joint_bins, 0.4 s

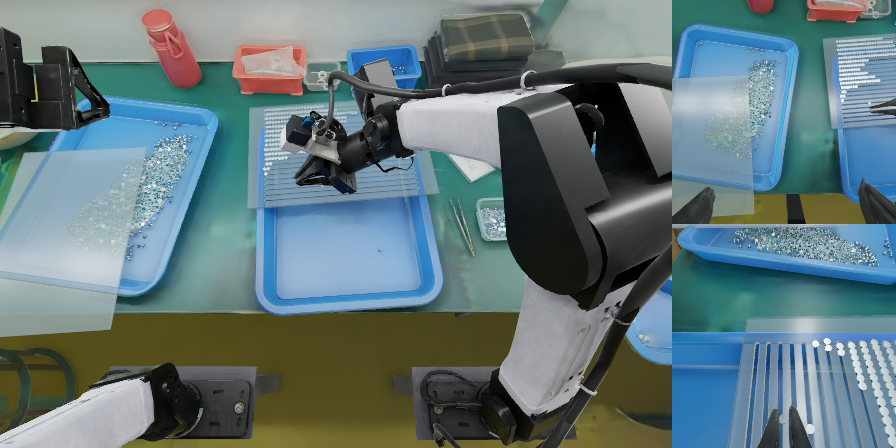R joints 22 119 75 -22 -52 -60, 354 62 58, -7 83 -56, 100 8 0, 5. L joints 14 77 100 -84 7 11, 276 276 311, 49 0 -87, 1 -100 1, 92. Camera 50 1 552, 40 0 -91, 0 -100 0

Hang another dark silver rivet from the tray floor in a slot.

128 128 128 127 128 128 3 128 128 128 128 128 128 255
